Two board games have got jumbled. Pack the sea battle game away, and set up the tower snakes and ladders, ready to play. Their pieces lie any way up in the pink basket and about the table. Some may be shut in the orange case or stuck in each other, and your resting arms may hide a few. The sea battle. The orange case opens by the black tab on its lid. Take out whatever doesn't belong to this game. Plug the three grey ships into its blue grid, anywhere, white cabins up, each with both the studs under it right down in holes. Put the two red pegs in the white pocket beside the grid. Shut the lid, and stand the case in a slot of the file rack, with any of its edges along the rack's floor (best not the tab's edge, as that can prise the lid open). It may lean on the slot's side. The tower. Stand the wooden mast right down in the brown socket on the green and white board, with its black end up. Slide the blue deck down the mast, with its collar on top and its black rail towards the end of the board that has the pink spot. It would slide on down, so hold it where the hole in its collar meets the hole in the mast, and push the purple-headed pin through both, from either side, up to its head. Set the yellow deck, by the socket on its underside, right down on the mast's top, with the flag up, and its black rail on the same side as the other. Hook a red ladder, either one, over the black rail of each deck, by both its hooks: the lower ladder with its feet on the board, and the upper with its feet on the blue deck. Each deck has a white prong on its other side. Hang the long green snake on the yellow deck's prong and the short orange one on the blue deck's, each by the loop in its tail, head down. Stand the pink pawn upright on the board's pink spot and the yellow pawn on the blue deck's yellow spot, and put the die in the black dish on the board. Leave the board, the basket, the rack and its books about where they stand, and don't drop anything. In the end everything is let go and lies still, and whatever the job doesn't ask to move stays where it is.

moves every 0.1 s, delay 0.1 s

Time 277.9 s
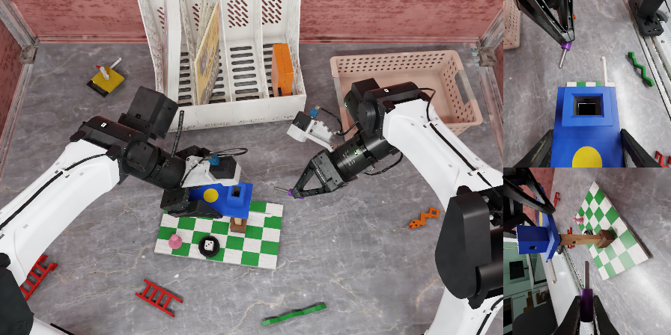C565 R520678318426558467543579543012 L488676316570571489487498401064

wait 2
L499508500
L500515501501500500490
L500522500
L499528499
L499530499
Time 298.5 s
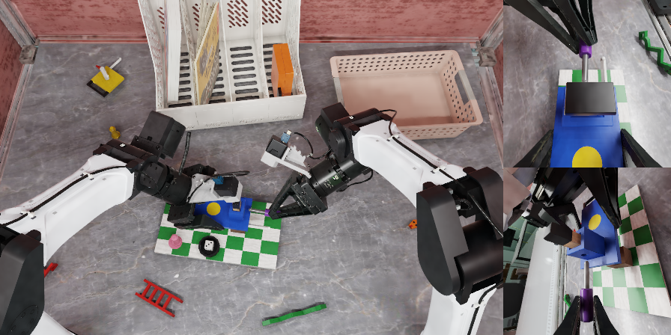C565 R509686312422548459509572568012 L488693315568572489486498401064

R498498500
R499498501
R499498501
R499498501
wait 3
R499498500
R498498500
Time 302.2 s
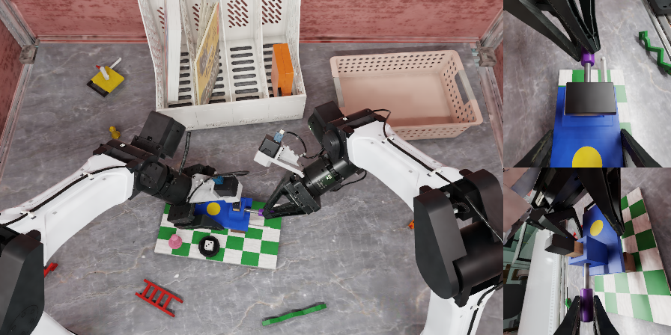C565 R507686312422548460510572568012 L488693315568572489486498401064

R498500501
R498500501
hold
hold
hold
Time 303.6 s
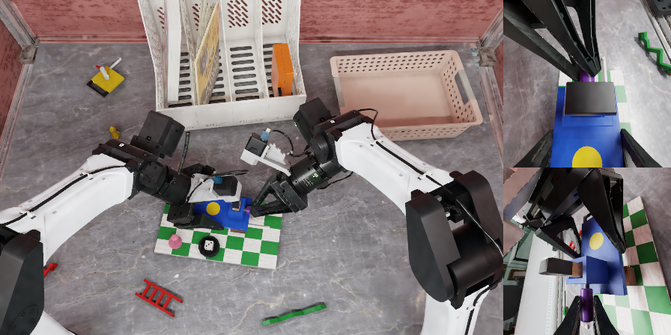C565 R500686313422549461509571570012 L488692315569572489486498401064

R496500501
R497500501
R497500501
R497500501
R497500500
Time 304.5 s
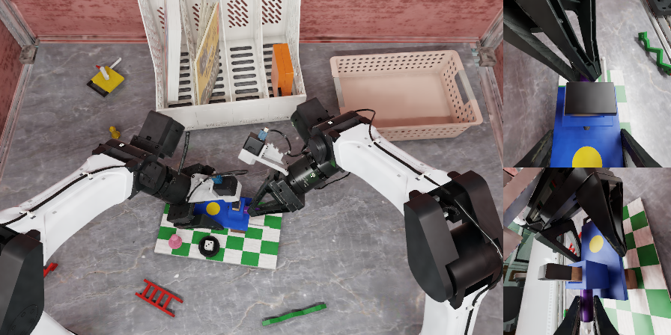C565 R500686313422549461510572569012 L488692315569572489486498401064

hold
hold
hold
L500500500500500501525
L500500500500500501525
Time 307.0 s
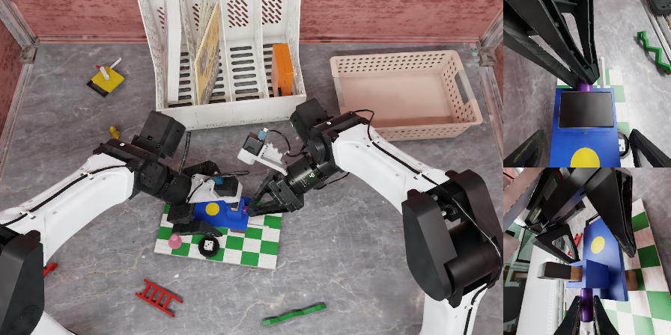C565 R499686313422548460509572569012 L488692315568573488486497401086

hold
hold
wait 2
R500499500500499500515
R500499500500499500515
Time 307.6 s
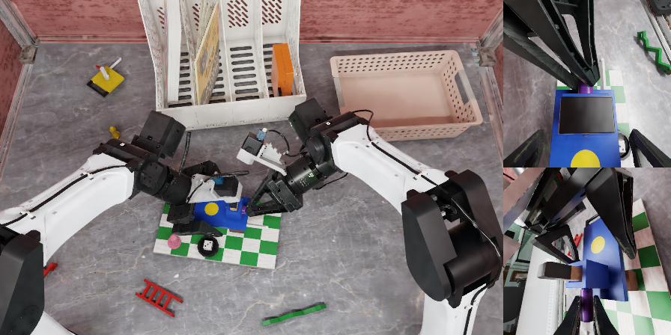C565 R499686313422548460509572569013 L488692315568573488486497401086

R500500500500500500512
R506506500499501497500
R506507499498501497500
R506507499498501497500
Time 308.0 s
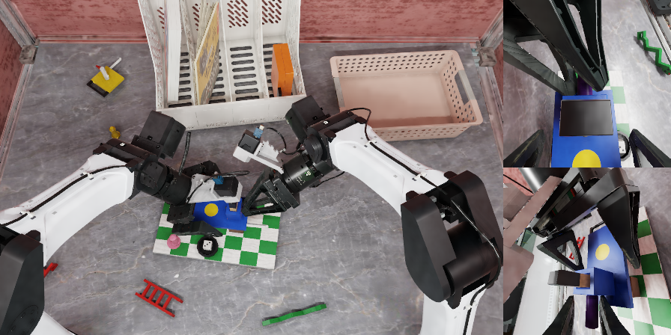C565 R497684313421546460506571570025 L488692315568573488486497401086

R506506499499501497500
R506506499499501497500
R505506499499500497500
R504505499
R503504499
R503504500
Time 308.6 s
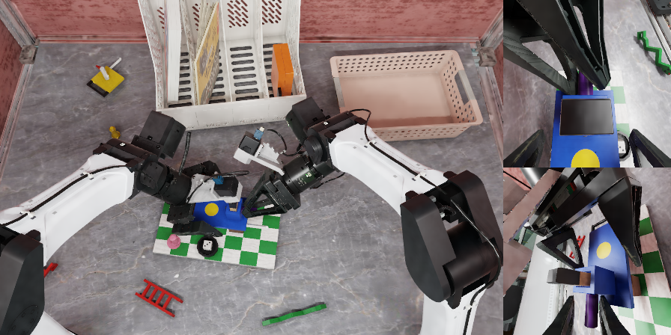C565 R498684313421546460506571570025 L488692315568573488486497401086

R502504500
R502504501
R501503501
R501502501
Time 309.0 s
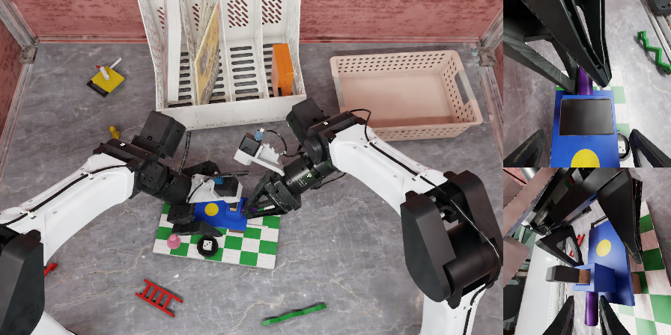C565 R498685312422548459507571570025 L488693315568573488486497401086

R500502502
R500501502
hold
hold
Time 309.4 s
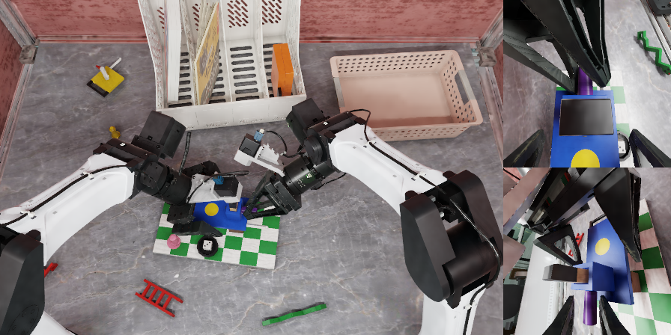C565 R498686312422548459508571570025 L488693315568573488486497401086

hold
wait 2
R500495505501501501500 L497492501502499499500
R500491509502502501500 L494484501505498497500
R500487512503502502500 L490473502508496496500
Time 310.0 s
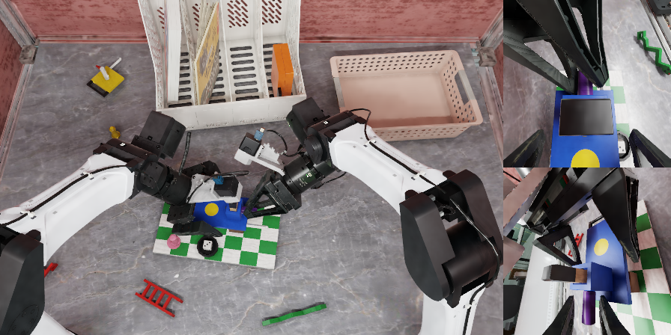C565 R498685314422548460508571570025 L488692315568573488486497401086

R501486512503502502500 L485463503511494495500
R504486511502503501500 L467465514507485499500
R508486510502504501500 L450473526502476502500
R515487509501505500500 L437489535496469505488
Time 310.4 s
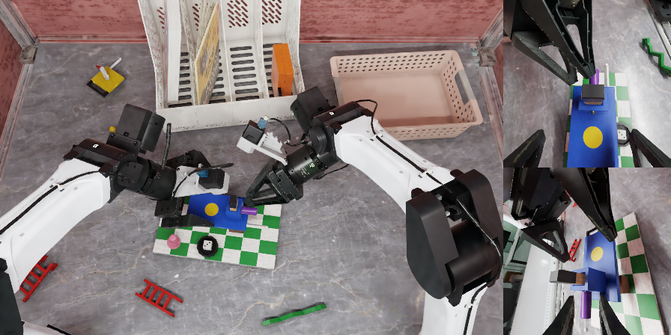C565 R499682318420548464509569572025 L479682320571571503498507400086

R519486507502507499500 L433497540494467507488
R539475504505513490500 L434501542495468507480
R556464498508518481500 L434505544495468507486
R556469492508520476500 L435513545494468507480
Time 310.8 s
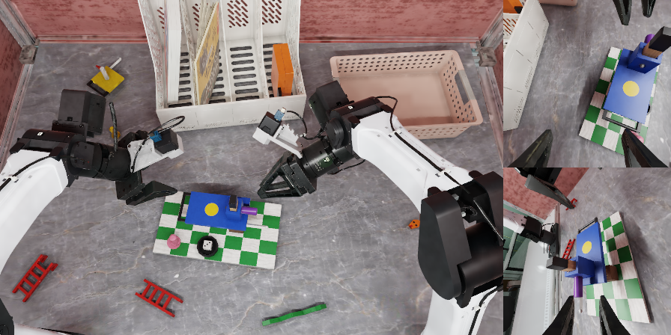C565 R510678321420555475522565572025 L458681334562575523532502405064

R548483488507520475500 L436518545493468507487
R528503488501513481500 L438518547494468508483
R515512492497508487500 L438518549496467508488
R506510497497505493500 L439520551497467508493
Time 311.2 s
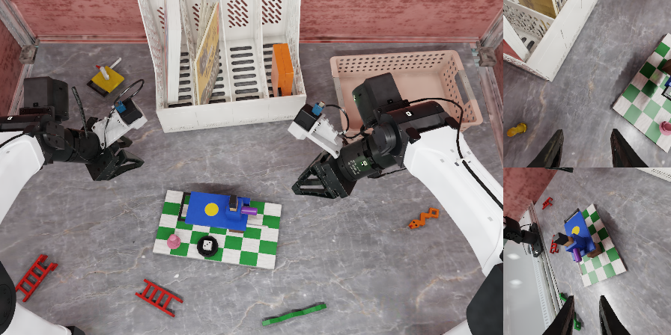C565 R521672320429570491544554572025 L439688347548581532560496420043

R503507497498503496500 L440522551497466508500
R501505496 L449523548498469508500
R500504496 L458523543498472507500
R500502497 L472513530500480506500
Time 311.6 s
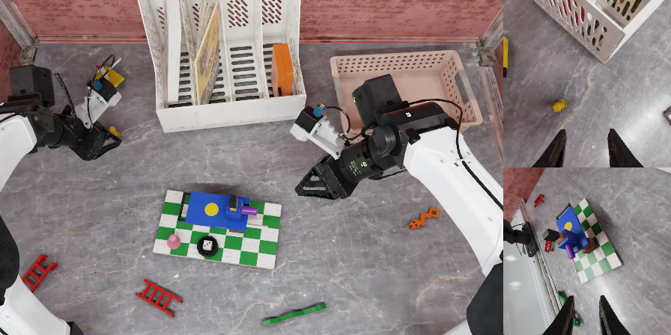C565 R522674319432572491548554569025 L425697359533586538580496440042

R499499498 L481504519502487504500
R498497499 L487497511503492503500
R498496499 L490495509504495503500
R498496500 L491495509504496503500
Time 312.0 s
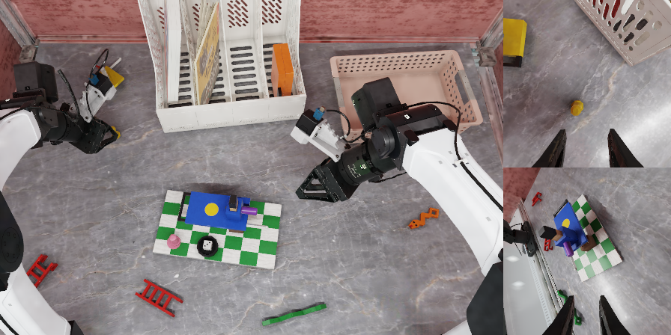C565 R522674319432573491549554568025 L422700362528588539585497447042

R499496500 L491495508504496503500
R499498501 L493495507503497502500
L495496504502498501500
L498496502
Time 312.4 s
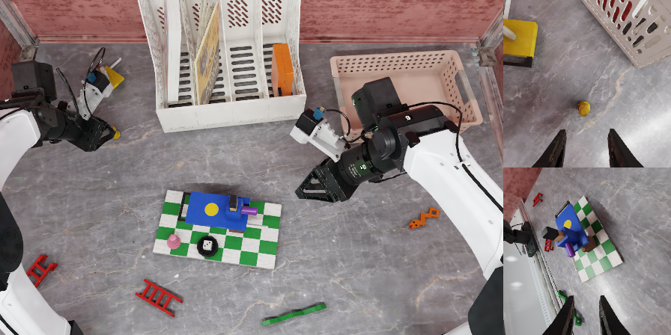C565 R522673319432573491548554569025 L420699364525587542586499449042

L499497502
L500497501
L500497501
L501498500
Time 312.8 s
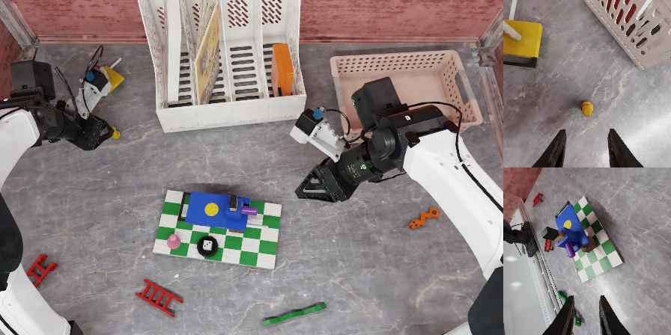C565 R522673319432573492548554569025 L420699364525587543587500450042

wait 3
L502507503
L504514507501499500500
L506520510
L507527510
L508533507
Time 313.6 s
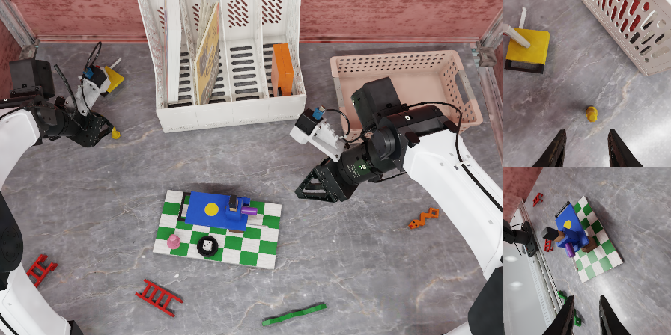C565 R522673319432573492548554569025 L420699368524585546587502451042

L509534505496500500500
L508526503497500500500
L506519500
L505514499
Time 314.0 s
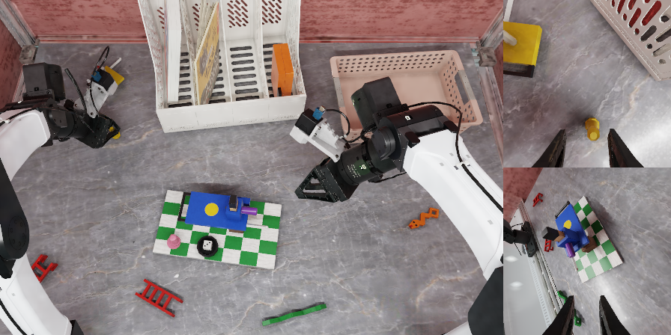C565 R522673319432573492548554569025 L421705369524586545587501451042

L504513498
L504513497497501500500
L505514496497501500500
L504513496497501500500
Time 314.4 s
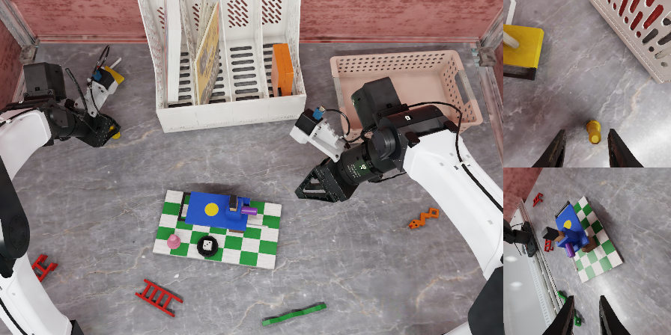C565 R522673319432573492548554569025 L421705370524586546587502451042

L503511496
L502507496
L500504497
L500502498
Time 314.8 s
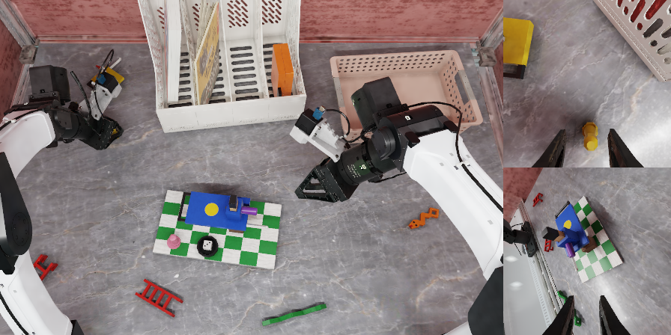C565 R522673319432573492548554569025 L422708369524587544587501451042

hold
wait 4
L500500500500500500460
L500500500500500500460
L500500500499500500479
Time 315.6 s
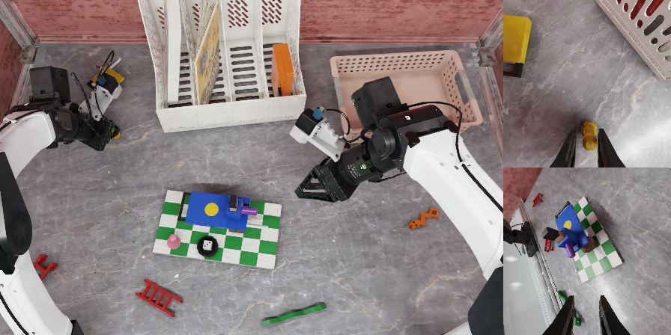C565 R522673319432573492548554569025 L422708369524587544587501451012

L500500500499500500489
L500500500499500500489
L500500500499500500489
hold
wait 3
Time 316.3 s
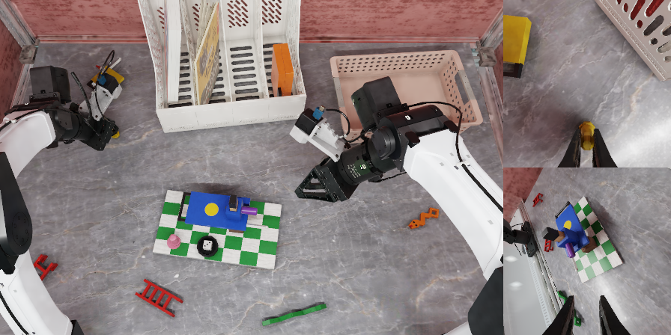C565 R522673319432573492548553569025 L422708369524587543587500451012

hold
hold
hold
L500486498
L501472497
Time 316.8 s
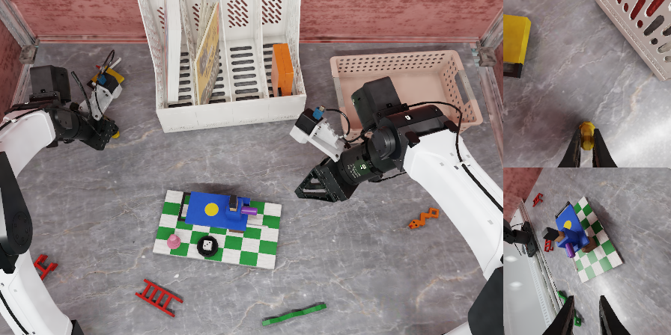C565 R522673319432573492548553569025 L422708369524587543587500451012

L503451496500502500490
L506432497502504500490
L509419495504505500490
L512415490505507499490
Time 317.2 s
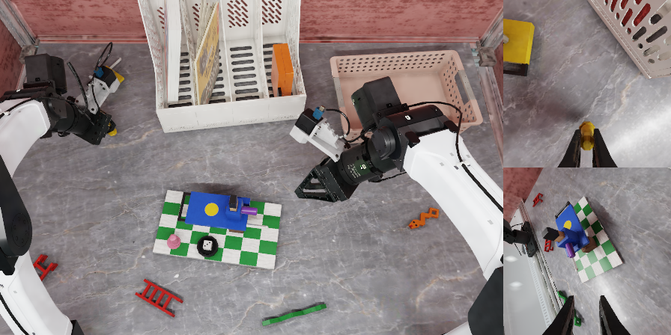C565 R522673319432573492548553569025 L423697368524589539587498450012

L516420483503509499490
L519427479502510498490
L525428473501512498490
L530426469501514497490
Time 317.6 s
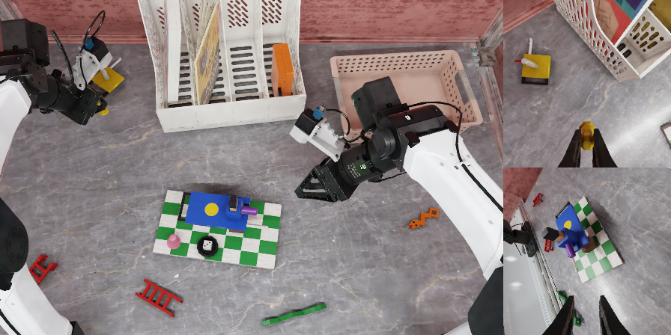C565 R522673319432572492548554569025 L426677366526588539583500444012

L537422463502517497490
L542420457502519496490
L550429448502522496490
L555437442502524496490
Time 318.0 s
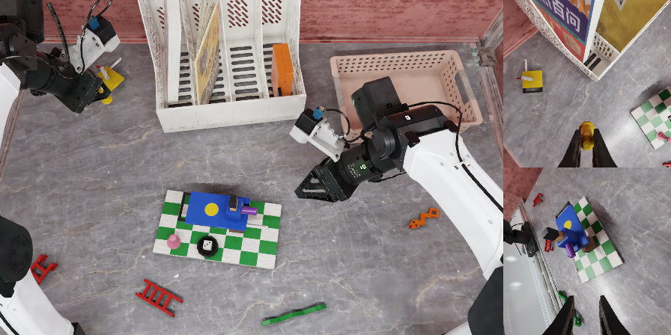C565 R522673319432572492548554569025 L437656359533588536573501431012

L560455436501526496490
L562466436502527495490
L561485437503527495490
L559501439503526495490
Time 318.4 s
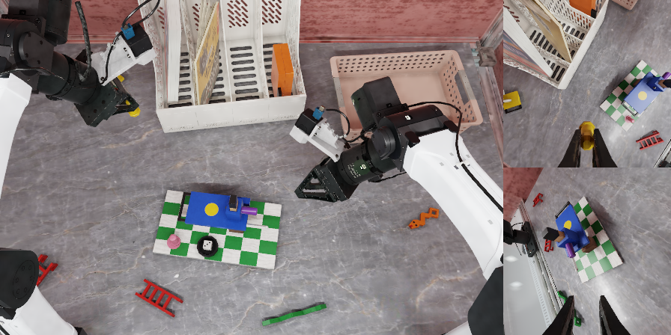C565 R522673319432572492548554569025 L457647341542587524552499415012

L555520446503525495490
L552528457506523494490
L545538468508520493490
L541544476509518492490
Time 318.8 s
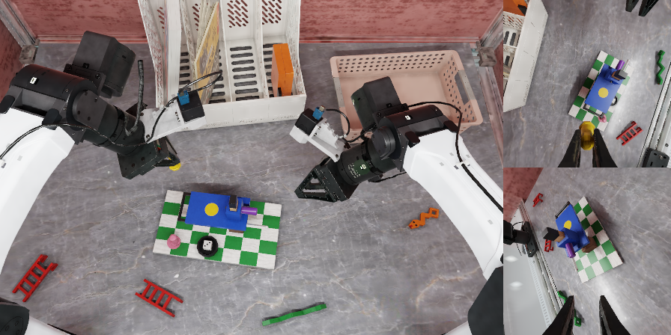C565 R522673319432572492548554569025 L473661322545589507529493405012

L533544486510515491490
L528542493510513490490
L521530500510509490490
L516519504510506491490
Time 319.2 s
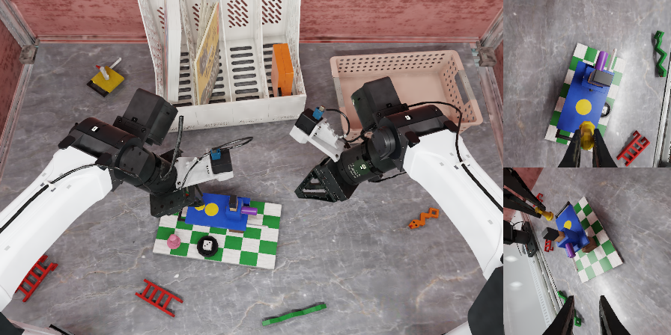C565 R522673319432572492548554569025 L479681315546589500517491402012

L513503507510504491490
L511495506508503492490
L509491504506503493490
L508490501505503493490
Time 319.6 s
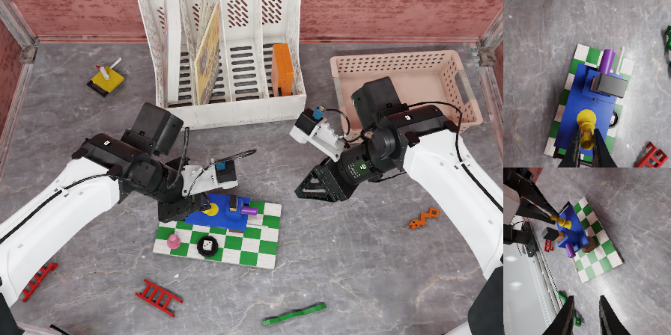C565 R522673319432572492548554569025 L481684317549587504516496401012

L507491499503503494490
L506491498503503494490
L505492497502502495490
L503493498502501497490
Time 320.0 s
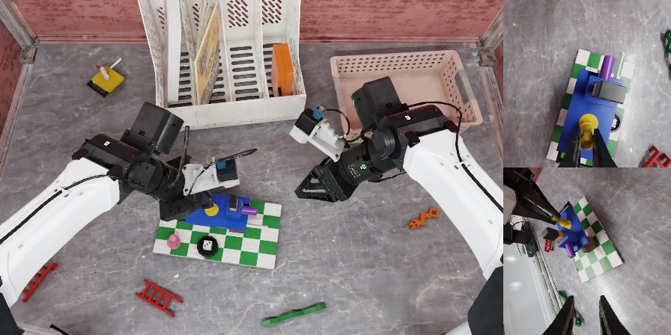C565 R522673319432572492548554569025 L482684317552586504514497401012

L502494499
L501497500
hold
hold
